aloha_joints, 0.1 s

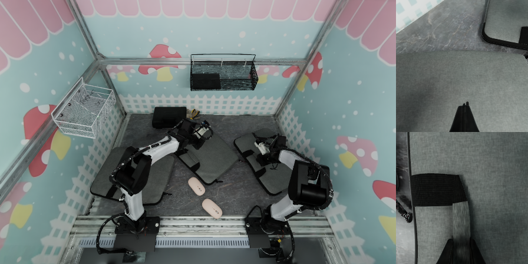R joints -13 92 49 -25 -15 -32, 340 -339 47, 41 16 -90, 37 -93 0, 14. L joints -33 106 76 -13 14 13, 409 -5 144, 47 -59 -66, -78 -62 0, 0. Camera -141 42 896, 63 -2 -78, 0 -100 2
[-0.577, 1.855, 1.331, -0.222, 0.252, 0.230, 0.00, -0.223, 1.602, 0.857, -0.436, -0.263, -0.550, 0.16]

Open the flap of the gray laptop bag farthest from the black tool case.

[-0.577, 1.855, 1.331, -0.222, 0.252, 0.230, 0.00, -0.224, 1.593, 0.844, -0.441, -0.256, -0.552, 0.00]
